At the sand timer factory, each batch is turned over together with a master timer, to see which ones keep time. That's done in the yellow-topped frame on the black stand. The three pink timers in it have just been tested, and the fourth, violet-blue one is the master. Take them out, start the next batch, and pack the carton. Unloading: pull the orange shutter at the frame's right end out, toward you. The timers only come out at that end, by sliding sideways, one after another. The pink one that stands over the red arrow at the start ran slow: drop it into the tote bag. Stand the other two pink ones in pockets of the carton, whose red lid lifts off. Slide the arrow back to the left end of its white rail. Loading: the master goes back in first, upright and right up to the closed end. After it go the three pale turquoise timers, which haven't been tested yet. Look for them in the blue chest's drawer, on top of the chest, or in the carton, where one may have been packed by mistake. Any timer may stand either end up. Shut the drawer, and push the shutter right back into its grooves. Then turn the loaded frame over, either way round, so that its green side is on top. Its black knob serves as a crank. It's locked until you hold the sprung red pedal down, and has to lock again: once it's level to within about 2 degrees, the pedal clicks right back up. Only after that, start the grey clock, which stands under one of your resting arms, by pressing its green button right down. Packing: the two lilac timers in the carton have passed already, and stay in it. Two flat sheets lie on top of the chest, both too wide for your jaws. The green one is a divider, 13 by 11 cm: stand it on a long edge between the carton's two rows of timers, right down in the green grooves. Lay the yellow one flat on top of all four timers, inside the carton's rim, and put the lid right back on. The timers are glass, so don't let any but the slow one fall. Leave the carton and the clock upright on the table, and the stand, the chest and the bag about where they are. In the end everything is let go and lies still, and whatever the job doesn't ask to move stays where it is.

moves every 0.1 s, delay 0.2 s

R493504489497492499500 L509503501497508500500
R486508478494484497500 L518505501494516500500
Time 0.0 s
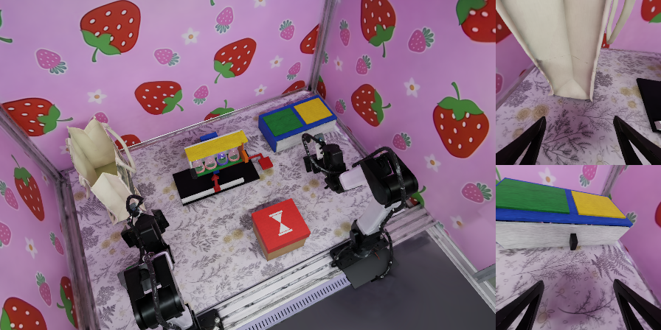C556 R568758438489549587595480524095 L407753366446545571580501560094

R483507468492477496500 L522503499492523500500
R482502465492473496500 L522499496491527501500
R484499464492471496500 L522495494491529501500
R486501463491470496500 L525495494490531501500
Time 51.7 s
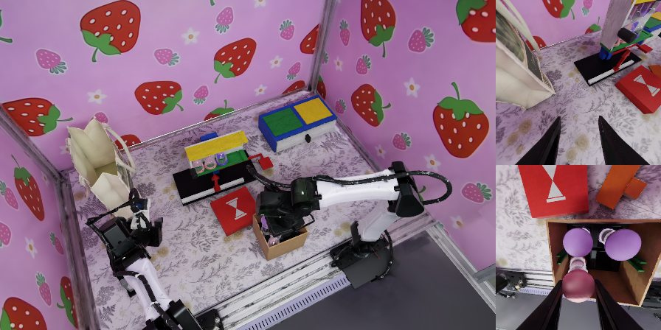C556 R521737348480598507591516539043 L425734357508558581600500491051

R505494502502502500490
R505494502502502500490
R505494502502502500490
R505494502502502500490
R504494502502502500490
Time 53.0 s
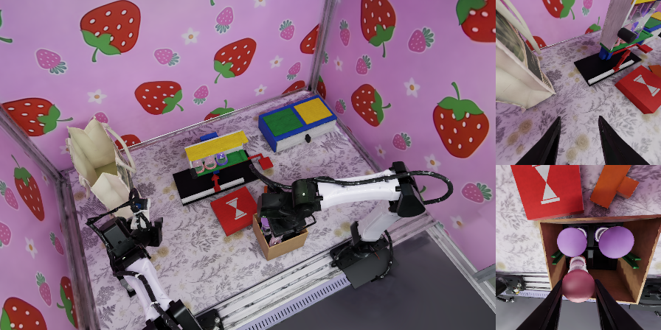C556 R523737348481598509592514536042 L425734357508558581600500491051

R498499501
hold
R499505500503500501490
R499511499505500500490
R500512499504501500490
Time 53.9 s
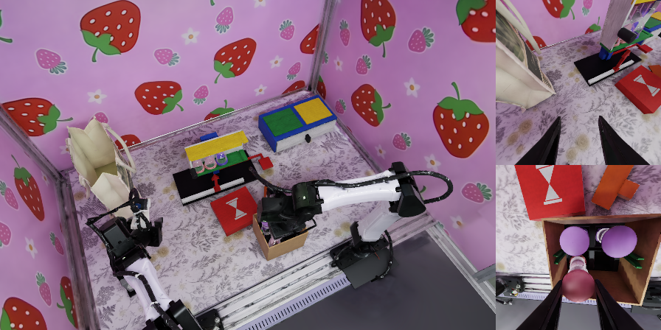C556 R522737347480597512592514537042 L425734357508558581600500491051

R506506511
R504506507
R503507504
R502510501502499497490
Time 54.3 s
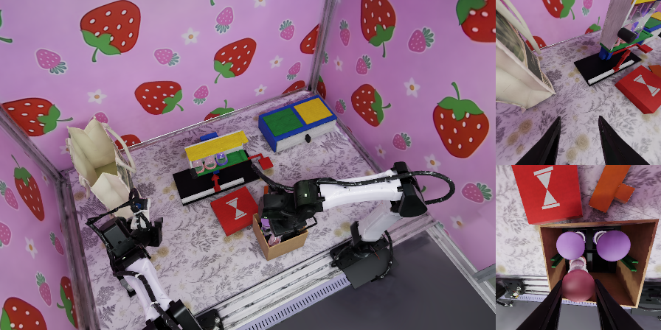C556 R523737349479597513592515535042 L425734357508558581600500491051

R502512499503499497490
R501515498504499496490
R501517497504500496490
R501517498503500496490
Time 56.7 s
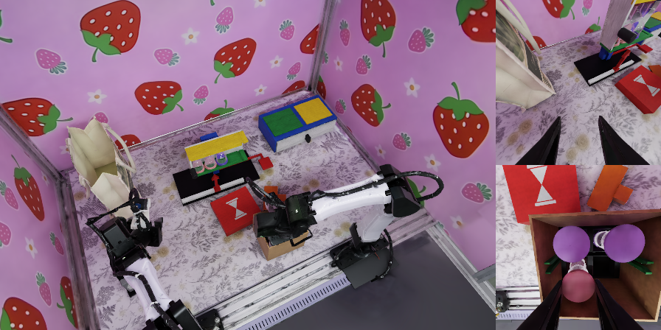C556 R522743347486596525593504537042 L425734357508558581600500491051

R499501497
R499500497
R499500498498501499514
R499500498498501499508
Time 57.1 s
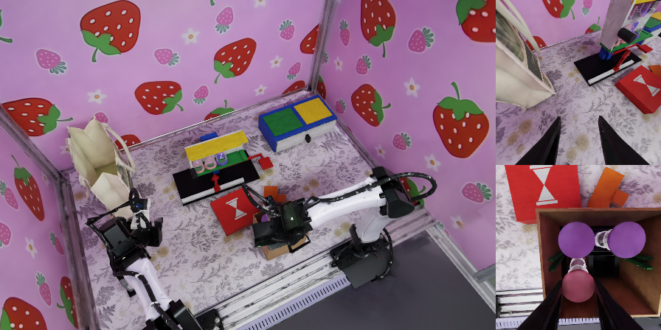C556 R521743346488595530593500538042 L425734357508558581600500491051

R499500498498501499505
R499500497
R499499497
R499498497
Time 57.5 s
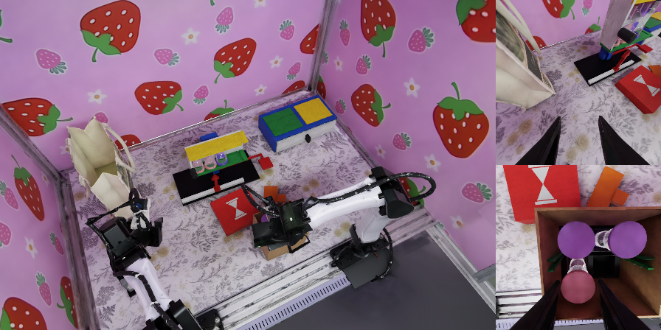C556 R521744346489595530593499537051 L425734357508558581600500491051

R499499497
R505480500501499498500
R509462504503497495500
R496452523509496502500
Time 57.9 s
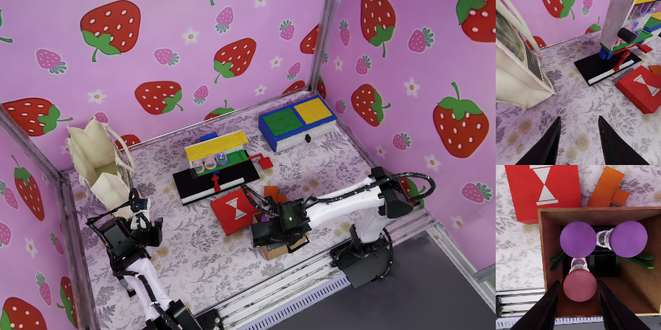C556 R521743345489595530593499537051 L425734357508558581600500491051

R484454541516496507500
R480470550519496508492
R477476551520496509492
R473479546519496511500
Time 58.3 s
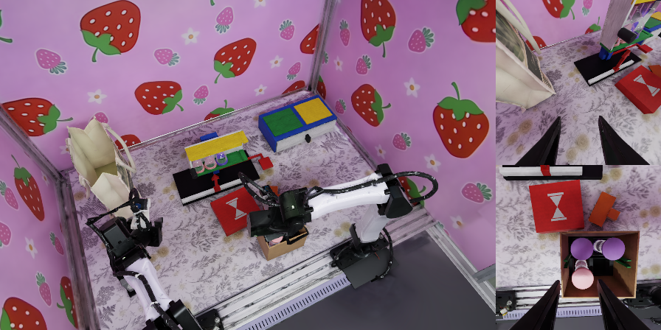C556 R517731351485592535592501538049 L425734357508558581600500491051

R475482535516496510500
R471484535516497511500
R468486537516498511500
R465487542517499512500
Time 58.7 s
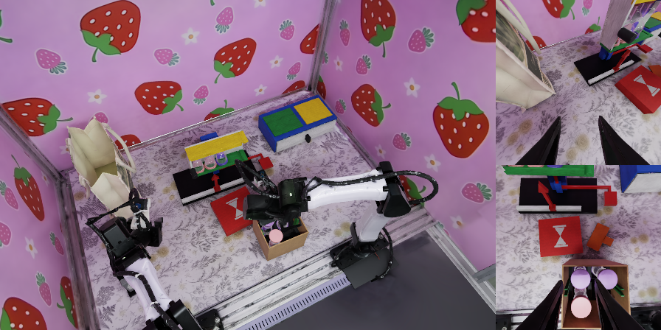C556 R512727363479585547592501540043 L425734357508558581600500491051

R469491535515499510500
R468493534515499509500
R467496535515499508500
R465498540515500507500
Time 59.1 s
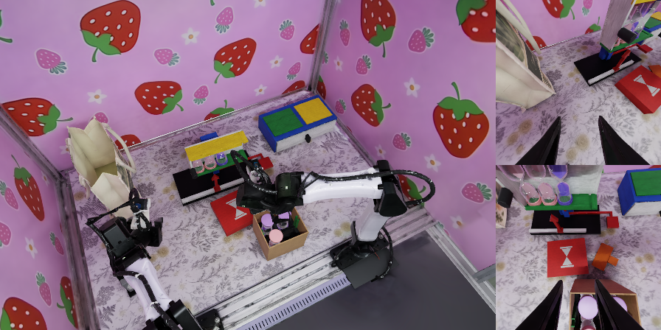C556 R504724373471577557592505540043 L425734357508558581600500491051

R471498533513500506500
R470496533513499507500
R468493534514499508500
R465494540515500509500
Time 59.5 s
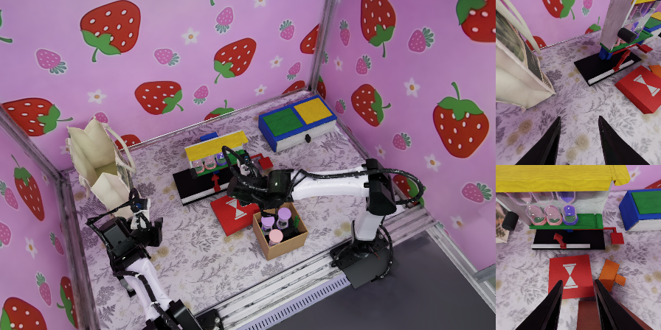C556 R496725383468570564591504540043 L425734357508558581600500491051

R472494532512500507500
R473494532512501507500
R475492531511501506500
R476493533511502507500
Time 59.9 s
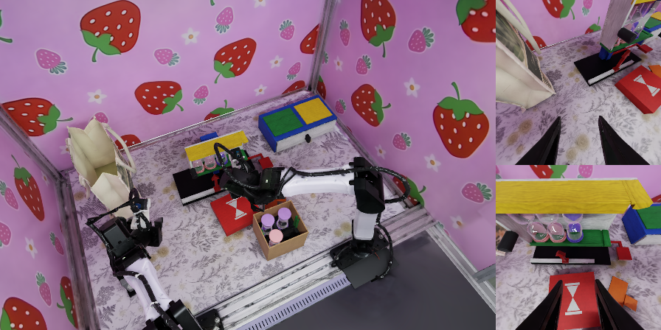C556 R489727392466563570591504541043 L425734357508558581600500491051

R478493531510502506500
R483490522509501506500
R485488519508501506500
R487488518507501506500
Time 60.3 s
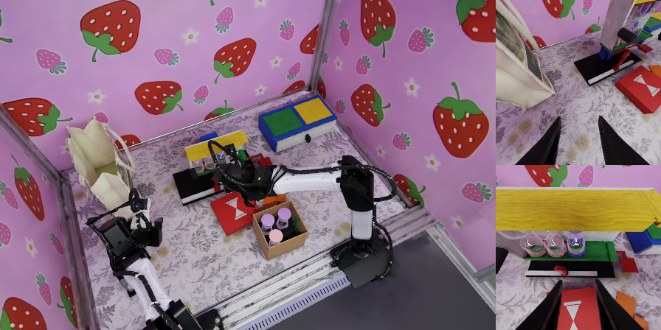C556 R484730400467559574592502540043 L425734357508558581600500491051

R489490519507502505500
R490492518506502505500
R491493515506501504500
R491492514506501504500
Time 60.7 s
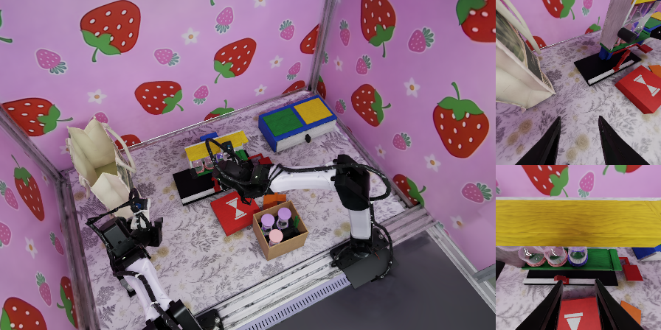C556 R481730404466556576592502540043 L425734357508558581600500491051

R490491515506501505500
R491491514506502505500
R492490512505502505500
R493489509505501504500
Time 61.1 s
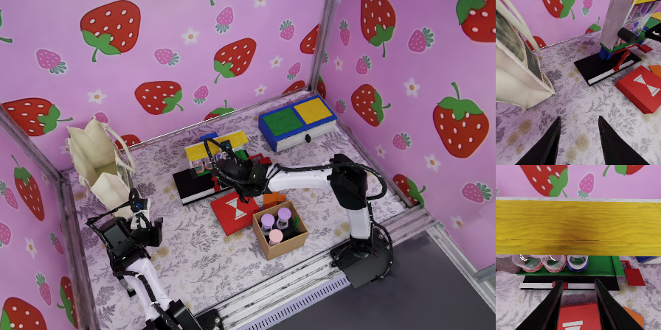C556 R480731406466555577592501540043 L425734357508558581600500491051

R494488508504501504500
R495489507504501504500
R496490507504501504500
R497492506503501504500
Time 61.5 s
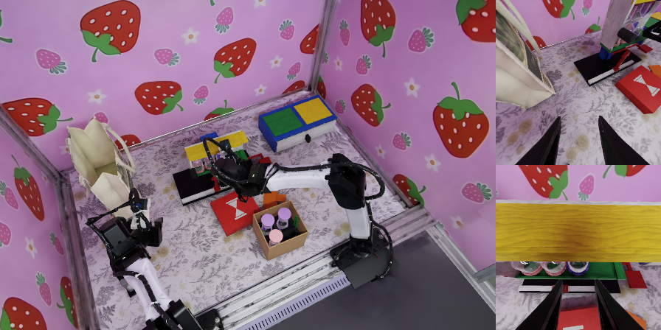C556 R479731407466554577592501539043 L425734357508558581600500491051

R497495504502501503500
R499498502
hold
hold
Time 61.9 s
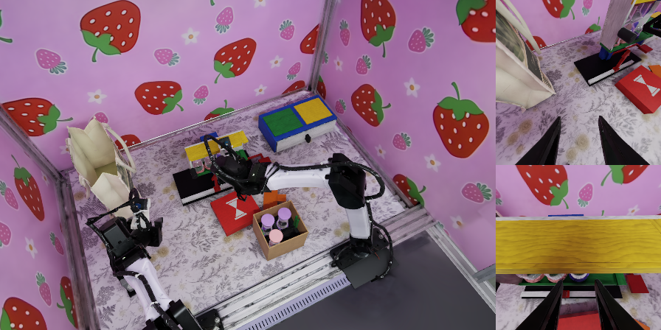C556 R479728409465550579592503538043 L425734357508558581600500491051

hold
R501502499
R501502499
R501502499
hold
R501502499
R501502500
R501502499
R495506508500499499500
R489510517500498500500
R487515524
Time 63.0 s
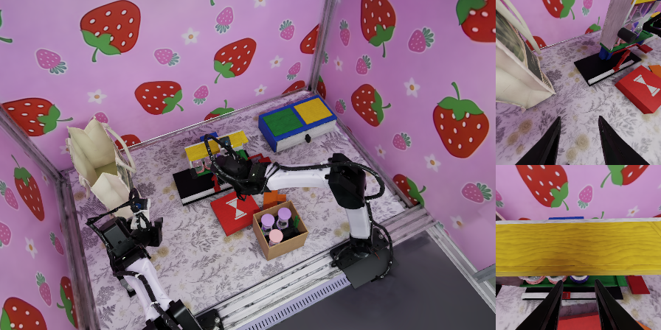C556 R478728409465550579592504538043 L425734357508558581600500491051

R485513527500498501500
R487503516500498503500
R489495508501498503500
R493495501500498502500
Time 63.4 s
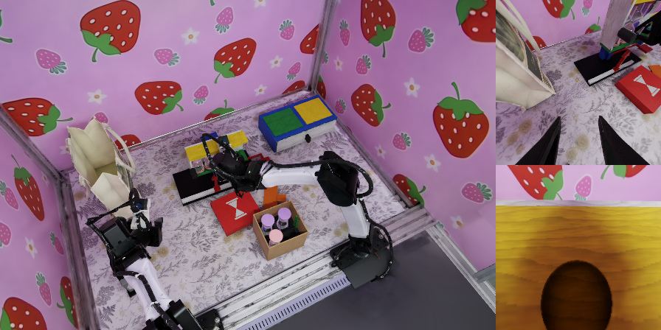C556 R477735416468551580593500537043 L425734357508558581600500491051

R493495499
R502494505500497503500
R512493510501496504500
R524494513500496503500
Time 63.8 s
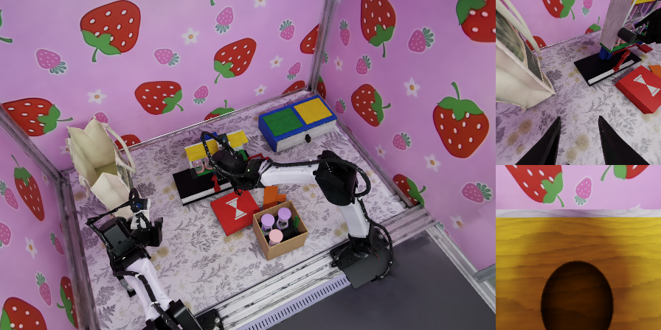C556 R477735417468551580593501537043 L425734357508558581600500491051

R534495514500498501500
R527496510
R515496503499499500500
R504496498
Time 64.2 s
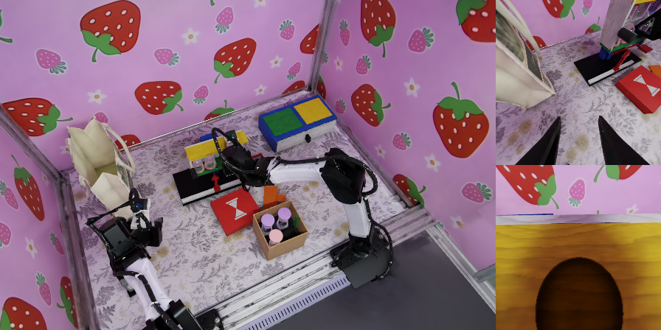C556 R484735422467549580593503537043 L425734357508558581600500491051

R502496496
R502496496499497500492
R502495496499498500492
R502496496499498500484
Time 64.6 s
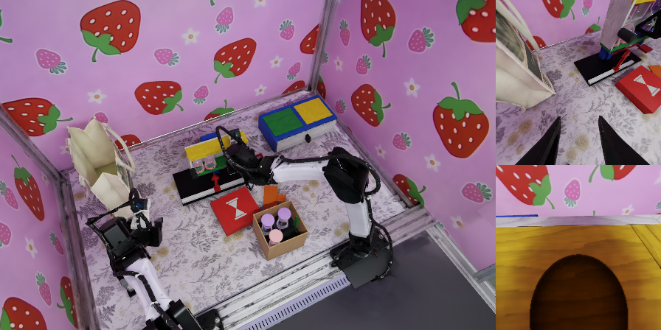C556 R486735423467549580593502537042 L425734357508558581600500491051

R503495496499498500484
R503496496499498500484
R502496497500498500492
R501497497500499500492
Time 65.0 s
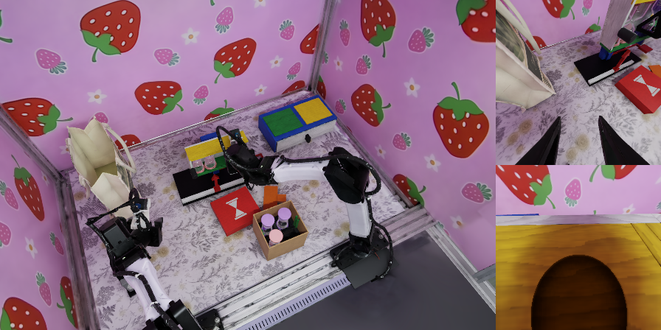C556 R486735423466550580593503537035 L425734357508558581600500491051

R508497501500498500492
R515496506501498500490
R526497509
R533497512
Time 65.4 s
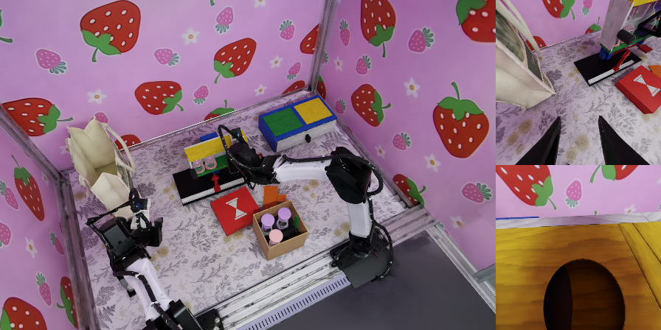C556 R487735423464550579592504539035 L425734357508558581600500491051

R543498513501500498490
R552498516501502498490
R560499515501502497490
R564500514501502496490
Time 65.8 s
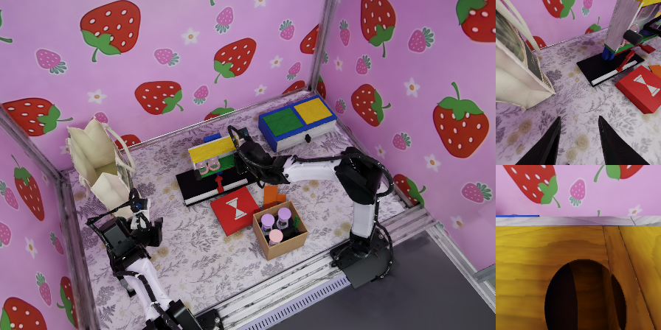C556 R492735422456550575588506548035 L425734357508558581600500491051

R556500515501503497490
R555503517501500496490
R554505519502497496490
R552506518501495497490
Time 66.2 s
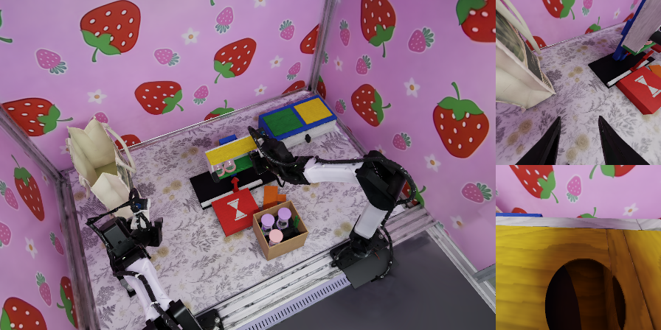C556 R506735422451551571584505555035 L425734357508558581600500491051

R545506514502493499490
R532506508502488500490
R527502507503486502490
R512492507505488504490
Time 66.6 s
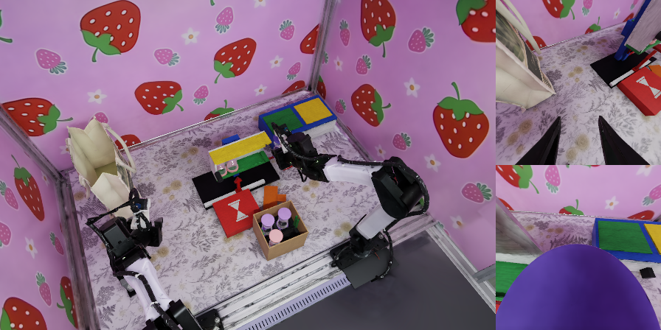C556 R527739427455555570584501554035 L425734357508558581600500491051

R512490509507489505490
R515491511508489506490
R524495513508488506490
R529496516510489505490
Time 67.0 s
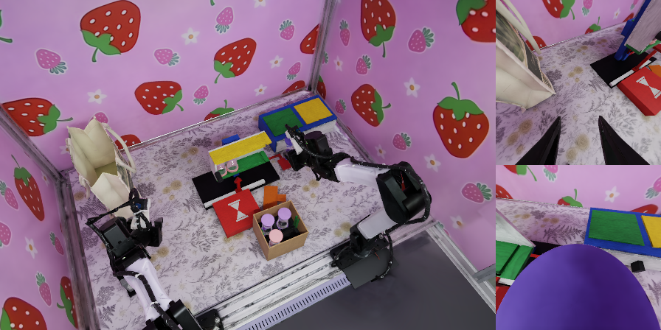C556 R537743428450557565580501560035 L425734357508558581600500491051

R525496515511487505490
R523497514512486505490
R522502514511488504490
R522509514509489503490
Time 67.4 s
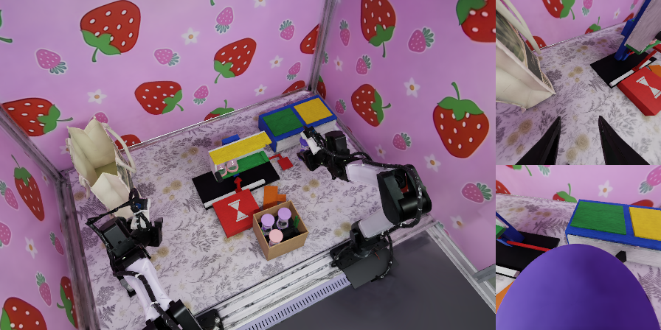C556 R551747431447556564577502563035 L425734357508558581600500491051

R520513512507491503490
R516509511506492503490
R512506510506493503490
R508504510506493503490
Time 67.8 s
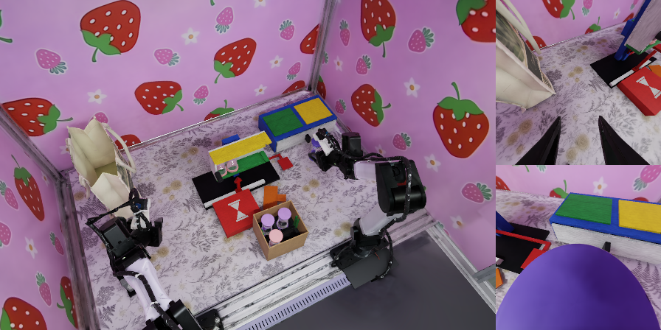C556 R562753433444554563575501566035 L425734357508558581600500491051

R507505509505494503490
R506504509505495502490
R504502509505496502490
R503500509505496502490
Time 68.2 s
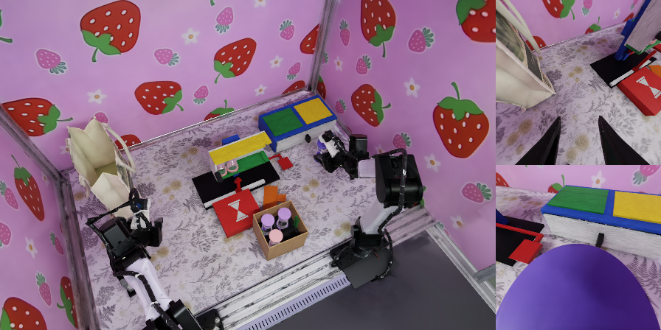C556 R567757434442554561573502568035 L425734357508558581600500491051

R503501509504497502490
R503501509504497503490
R503501509504497503490
R502500510504497503490
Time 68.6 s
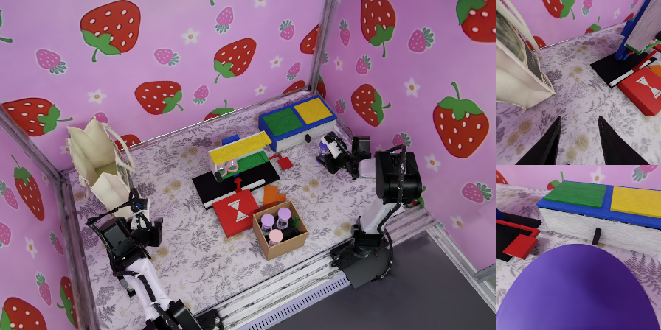C556 R570759434442554561573502569035 L425734357508558581600500491051

R500498509504497502490
R498496509505497502490
R497494509505497502490
R497494509505497502490
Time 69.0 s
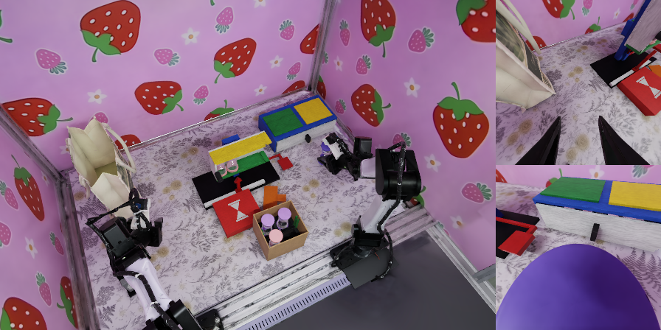C556 R571760434441554560573502569035 L425734357508558581600500491051

R498495509504498502490
R498495509504498503490
R498495509504498502490
R499494508503499502490
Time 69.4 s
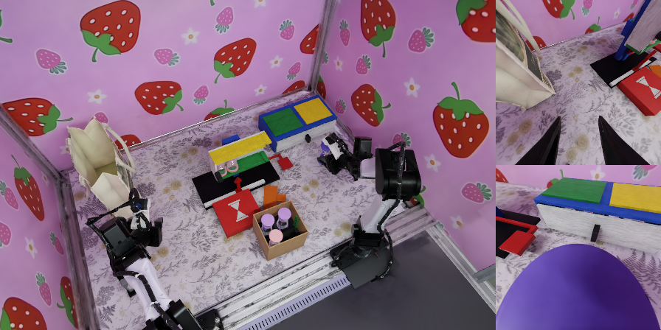C556 R571760435440553560572502570035 L425734357508558581600500491051

R499494506
R500496503
hold
hold
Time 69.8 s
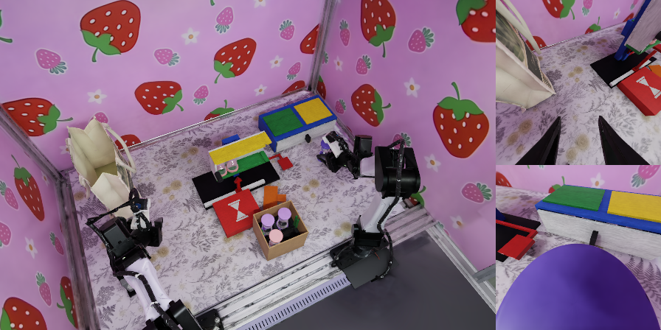C556 R571759437439550561571500571035 L425734357508558581600500491051

hold
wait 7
R500507503501500500490 L498500514499492499500
R499512507504500500490 L497500528499483498500
R499518506503500500490 L508494530498479497500
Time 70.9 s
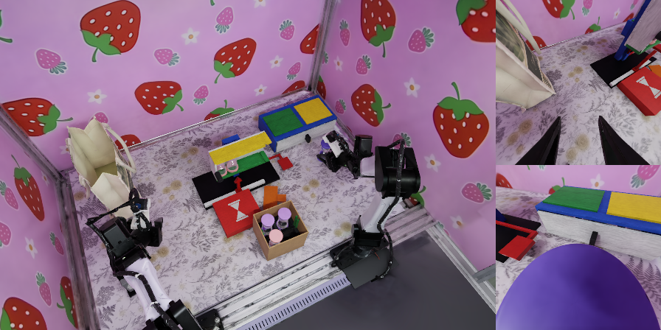C556 R571759437438550561571501571035 L425734357507558581600500491051

R498518503502500500490 L515487524498476498500
R498513501 L511481515499477499500
R498508499501500500490 L512473510502479501494
R498505496 L513470505503482501494
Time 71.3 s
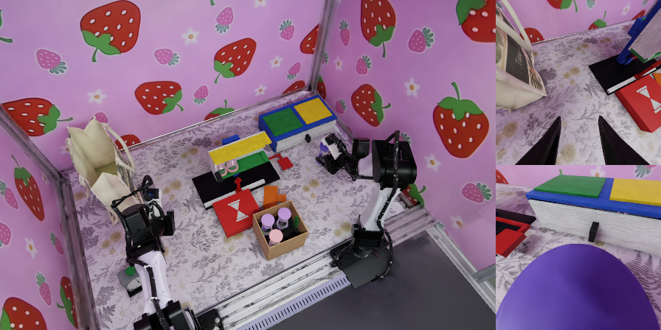C556 R571765438438551560571502570035 L434735365501562578600497501051

R498504495 L516472502502484501500
R498504495 L520471503503486501500
R498504494 L520471503504486502500
R498504494 L519474502505486502500
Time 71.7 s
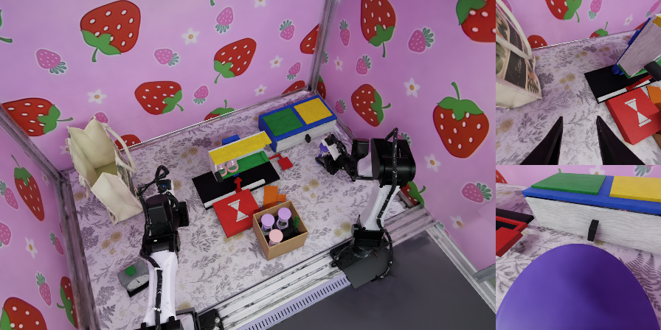C556 R571766439438550561571502570035 L443728368493561579599498511046

R497504494499499500517 L519474504507485502500
R498503496499500500517 L519473506509484502500
R499501499500500499513 L517474507509485502500
R500502498 L518479512510484501500
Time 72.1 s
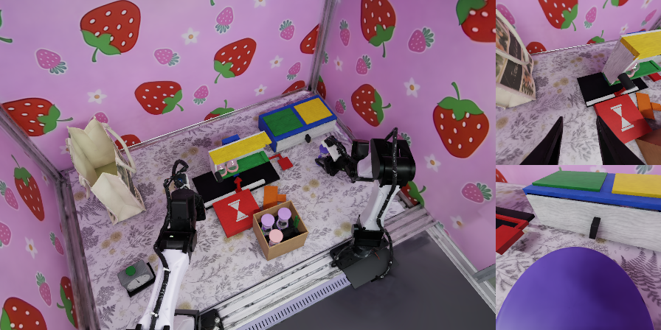C556 R571767438438550561571502570044 L455721370488557581599499516046

R500502498 L519483516512483500500
R500502498 L518484517513484500500
R505499488497499500500 L518488521514485500500
R510496476495497501500 L517491525514485500500
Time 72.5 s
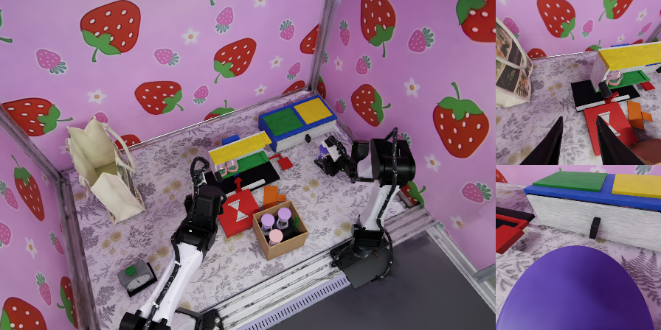C556 R571767438438550561571502570051 L466719373482552583598499522046

R513492466493496501500 L521496528514486499500
R511491472494495502500 L516495522512489499500
R510484473495497503522 L508498521510491500500
R512478472495500504522 L502502522507494500500
